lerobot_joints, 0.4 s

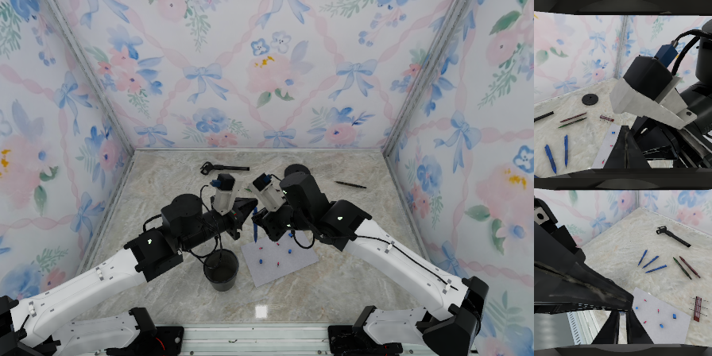R joints 47 74 75 -40 -13 5, 231 -4 285, 35 70 -62, 79 -58 -21, 9. L joints -51 62 54 -2 2 -11, 244 5 335, 60 -78 -18, -76 -62 20, 0. Camera -126 -18 888, 63 -1 -78, -1 -100 1
{"right_j1.pos": 46.9, "right_j2.pos": 74.3, "right_j3.pos": 74.8, "right_j4.pos": -39.9, "right_j5.pos": -12.7, "right_j6.pos": 5.3, "right_grip.pos": 10, "left_j1.pos": -50.5, "left_j2.pos": 62.2, "left_j3.pos": 53.7, "left_j4.pos": -1.6, "left_j5.pos": 1.9, "left_j6.pos": -10.8, "left_grip.pos": 0}

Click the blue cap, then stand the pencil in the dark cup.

{"right_j1.pos": 46.9, "right_j2.pos": 74.3, "right_j3.pos": 74.8, "right_j4.pos": -39.9, "right_j5.pos": -12.7, "right_j6.pos": 5.3, "right_grip.pos": 0, "left_j1.pos": -50.9, "left_j2.pos": 62.8, "left_j3.pos": 50.7, "left_j4.pos": 2.1, "left_j5.pos": 1.3, "left_j6.pos": -10.9, "left_grip.pos": 0}
